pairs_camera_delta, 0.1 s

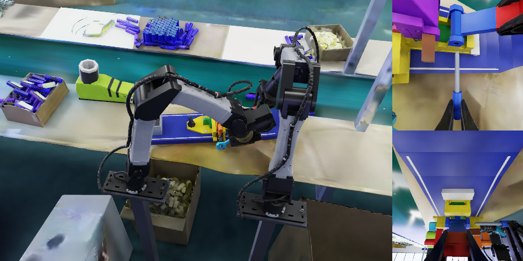R 217 -80 1240, -43 62 66, 6 75 -66, 26. L 172 25 1188, 23 16 96, 95 -25 -19, 11. Camera 970, 0 -67 -74

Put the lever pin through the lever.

R: rotation rx=+0.0 ry=+0.0 rz=-0.2 grip=-26 | L: position x=-1 y=-4 z=+5 rotation rx=-0.5 ry=-0.1 rz=+0.1 grip=-11
